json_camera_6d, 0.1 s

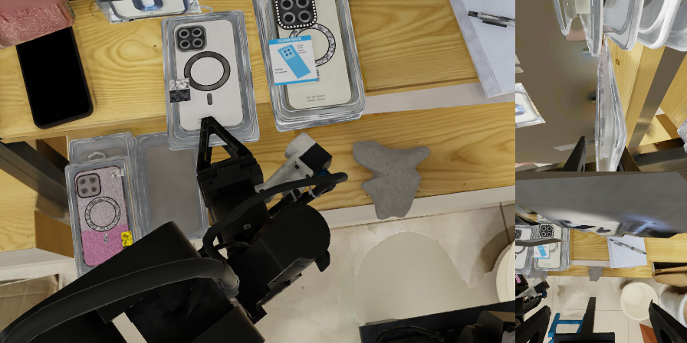R 245 -129 427, -6 -26 96, 99 -16 1, 92. L -52 -45 683, -32 -87 38, 3 40 92, 23. Camera 698, 0 -22 -97
{"right": {"position": [0.245, -0.129, 0.427], "rotation": [-0.152, -0.951, -0.268, 0.987, -0.162, 0.013], "gripper": 0.092}, "left": {"position": [-0.052, -0.045, 0.683], "rotation": [0.946, -0.308, 0.099, 0.033, 0.396, 0.918], "gripper": 0.023}}

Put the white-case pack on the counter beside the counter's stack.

{"right": {"position": [0.245, -0.129, 0.427], "rotation": [-0.152, -0.951, -0.269, 0.987, -0.161, 0.014], "gripper": 0.092}, "left": {"position": [-0.043, -0.049, 0.691], "rotation": [0.968, -0.251, 0.019, 0.092, 0.426, 0.900], "gripper": 0.038}}
